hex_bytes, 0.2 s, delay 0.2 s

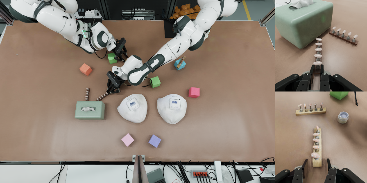R -99 1045 643, 53 81 -24, -43 1 -90, 46. L -221 1044 351, -63 61 -48, -60 0 80, 17. Camera 1065, 0 95 32, 100 0 0

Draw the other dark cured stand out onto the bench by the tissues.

8008008008008008007CA7F97FD7FF8027F88057B0
